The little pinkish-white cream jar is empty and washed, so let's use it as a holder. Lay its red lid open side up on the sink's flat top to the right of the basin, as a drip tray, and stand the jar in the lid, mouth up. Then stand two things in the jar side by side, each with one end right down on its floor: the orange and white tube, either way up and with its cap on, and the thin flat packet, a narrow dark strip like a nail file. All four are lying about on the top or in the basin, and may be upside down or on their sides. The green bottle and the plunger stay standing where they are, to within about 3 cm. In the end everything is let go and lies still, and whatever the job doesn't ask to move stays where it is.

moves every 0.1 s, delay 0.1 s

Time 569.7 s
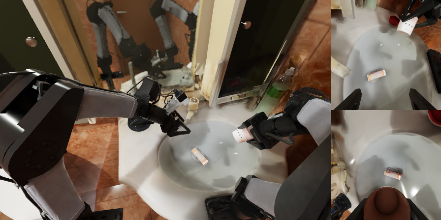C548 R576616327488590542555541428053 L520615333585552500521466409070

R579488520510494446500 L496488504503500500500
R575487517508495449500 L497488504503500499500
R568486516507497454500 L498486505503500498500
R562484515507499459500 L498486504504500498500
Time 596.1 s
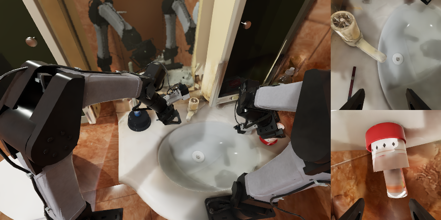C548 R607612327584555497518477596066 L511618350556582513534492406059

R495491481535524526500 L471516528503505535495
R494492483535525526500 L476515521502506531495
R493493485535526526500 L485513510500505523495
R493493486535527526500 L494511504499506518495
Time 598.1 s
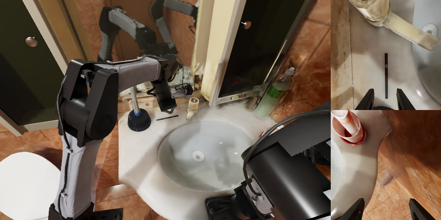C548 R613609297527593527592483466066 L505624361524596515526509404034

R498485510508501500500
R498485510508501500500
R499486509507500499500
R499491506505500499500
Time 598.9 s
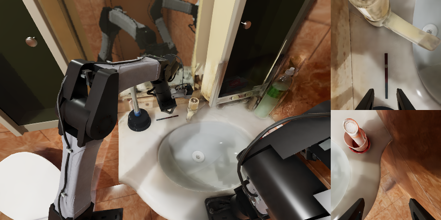C548 R612606300527590534592486464066 L505624361524596515526509404033

hold
L502507503500499499500
L505513506502499499500
L506521507501499499495
L507525507501499499495
L507524507
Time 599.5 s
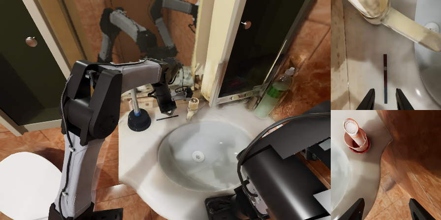C548 R612606300527590534592486464066 L506630361523596513526507404029

L507521506
L506515506502499498500
L507512507503499498500
L505509506502499498500
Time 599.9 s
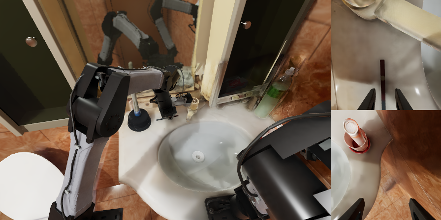C548 R612606300527590534592486464066 L506636361523597512525507403029

L504508504
L504504504502499499495
L504502504502499499495
L504502504502498499495
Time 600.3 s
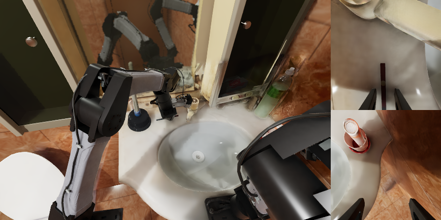C548 R612606300527590534592486464066 L506638361523597513525507403025

L503502504501498499495
L503502504501498499495
L502501504
L502501504
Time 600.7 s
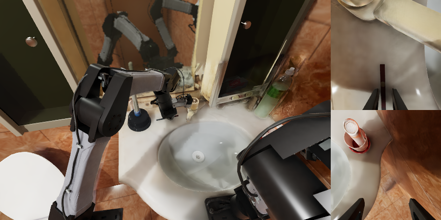C548 R612606300527590534592486464066 L507638362523596513525507404019

L502501503
L501501502
L501501501501500500495
L500501501500500500495
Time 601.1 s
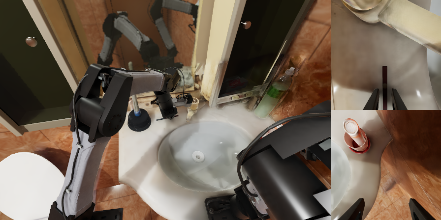C548 R612606300527590534592486464066 L507638362524596514527507404017

L500501500500500500495
L499501499500500501495
L499501500500500501495
L498501499500500501495
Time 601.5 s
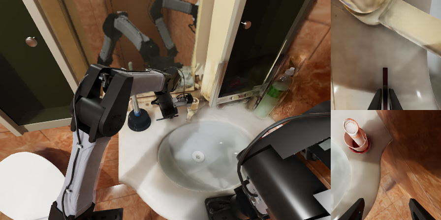C548 R612606300527590534592486464066 L508638362524596514527508404009

L498501500500500500495
L498501499500500500495
L498501499
L498501499
L498501499
L498501499500500501507
L498501499
L498501499
L498501499
L499501499
L498501499
L498501499
L499501499
L499501499
L498501499
L499501499
L499501499
L499501499
L500490500500500498500
L502479501500500496500
L508465504504500488500
L515451507509500480500
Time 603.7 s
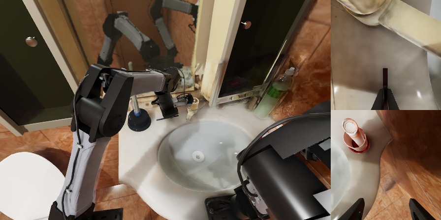C548 R612606300527590534592486464066 L508638363524596515527508404005

L529437497512502472500
L541422490514503467500
L557412485516505465500
L570406483518506464500
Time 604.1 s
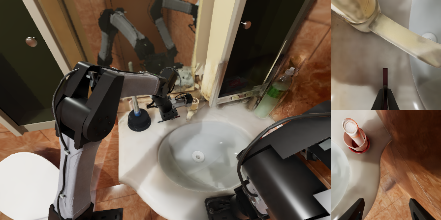C548 R612606300527590534592486464066 L512630357541589520529508405005

L583411478516508464500
L587417475514509464500
L587423478512507463500
L585426480510506463500
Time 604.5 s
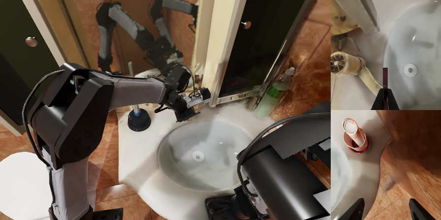C548 R612606300527590534592486464066 L535618348563574524524511403005

L585424483510506461500
L585424484510506459500
L581432485508506459500
L577445484506505461500
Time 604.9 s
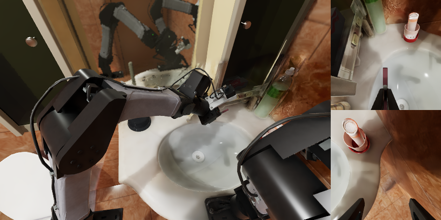C548 R612606300527590534592486464066 L559605341583549525523511403005

L571453484505505462500
L568451485506504461500
L563445487507503460500
L560439490509502459500
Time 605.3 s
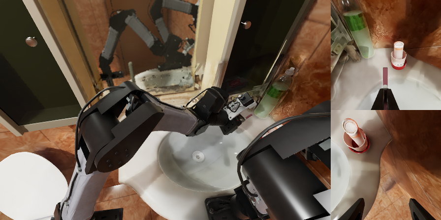C548 R612606300527590534592486464066 L578609334594529521521503402005

L554436493509500460500
L548438495509499461500
L540444496508499464500
L533450498507499467500
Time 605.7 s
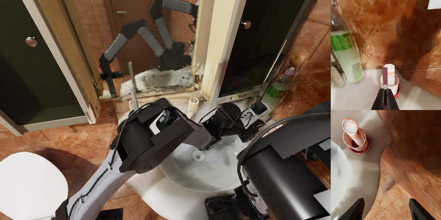C548 R612606300527590534592486464066 L593608331598503521521501402005

L525455499506499471500
L520458500505499474500
L515460501505499478500
L512461500505500482500
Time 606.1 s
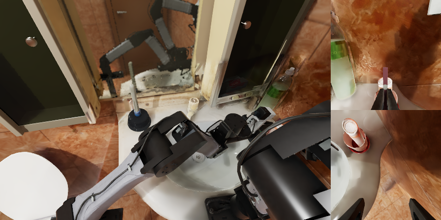C548 R612606300527590534592486464066 L600609331597487522522498403005

L507460499505500485500
L505459499505500487500
L504459498505500488500
L504460498505500489500
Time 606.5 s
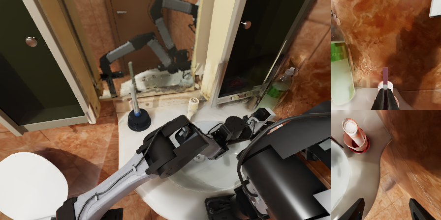C548 R612606300527590534592486464066 L601609332596483523523498403005

L504463498504500489500
L504464498504501490500
L503468497504501491500
L501480498502501494500
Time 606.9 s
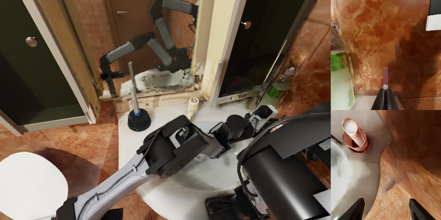C548 R612606300527590534592486464066 L602602331595476522522499403005

L500490499
L500496500
L501498500
hold
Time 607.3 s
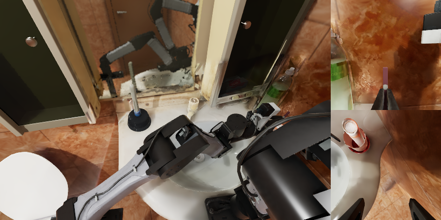C548 R612606300527590534592486464066 L602600331594474521522499402005

hold
hold
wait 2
L502501500500500499500
L505501501500500497500
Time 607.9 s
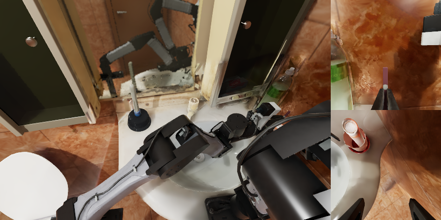C548 R612606300527590534592486464066 L602599331594473521522499402005

L506507501501500496500
L506516500
L503523500
L501521501
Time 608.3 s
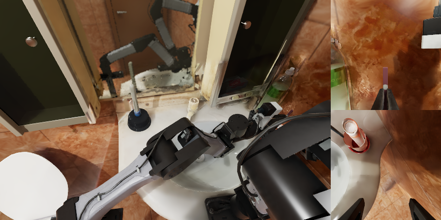C548 R612606300527590534592486464066 L604601331593470520521500402005

L499512501
L499504501
hold
hold
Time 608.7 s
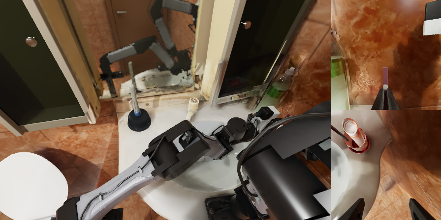C548 R612606300527590534592486464066 L605603331593470520521499402005

L499503501
L499504501
L499504501
L499504501
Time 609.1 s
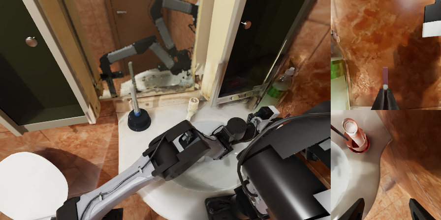C548 R612606300527590534592486464066 L604603331593469521522500402005

L499502501
hold
hold
hold
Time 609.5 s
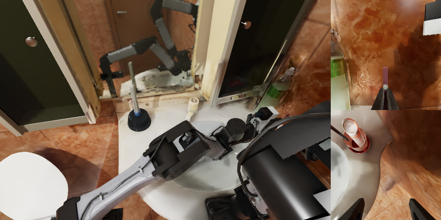C548 R612606300527590534592486464066 L604603331593469521522500402005

hold
L500504500
L500507500
L500511500
L500514500
L500514500
L500513500
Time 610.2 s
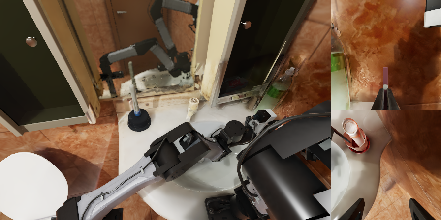C548 R612606300527590534592486464066 L604608331593470521522499402005

L500512500
L500512500
L500512500
L500512500
